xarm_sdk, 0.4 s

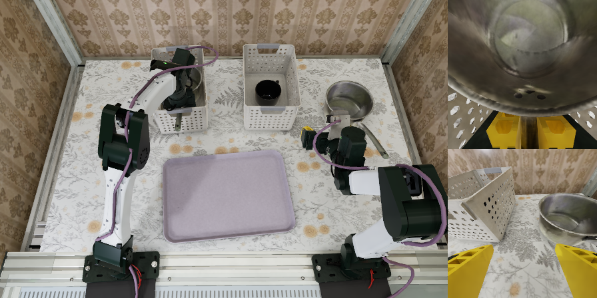R 386 -270 87, 91 13 -40, 11 -99 -6, 94. L 486 173 54, 25 4 -97, 13 -99 0, 11. Camera -161 28 956, 48 0 -88, 0 -100 0
right.set_servo_cartesian([386.4, -269.8, 87.0, -172.1, -66.2, -0.8])
right.set_gripper_position(850)
left.set_servo_cartesian([486.0, 173.0, 54.4, -179.8, -14.4, 7.4])
left.set_gripper_position(97)

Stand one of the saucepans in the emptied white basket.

right.set_servo_cartesian([386.5, -269.8, 87.3, -172.1, -66.2, -0.8])
left.set_servo_cartesian([487.6, 172.4, 55.1, -179.9, -14.8, 7.4])
left.set_gripper_position(307)
